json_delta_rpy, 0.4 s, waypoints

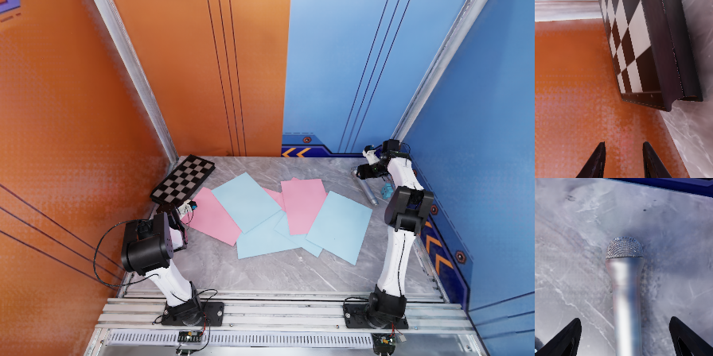R 578 -409 83, 50 10 -86, 20 -98 0, 77. L 375 499 76, 74 59 -32, -30 -13 -94, 33. Camera -140 54 873, 65 1 -76, 1 -100 0

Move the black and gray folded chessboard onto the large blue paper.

{"right": {"position": {"x": 0.2, "y": 0.0, "z": 0.4}, "grip": 0.82}, "left": {"position": {"x": 4.6, "y": 9.3, "z": -37.4}, "rotation": {"roll": 1.4, "pitch": 0.4, "yaw": 4.6}, "grip": 0.34}}
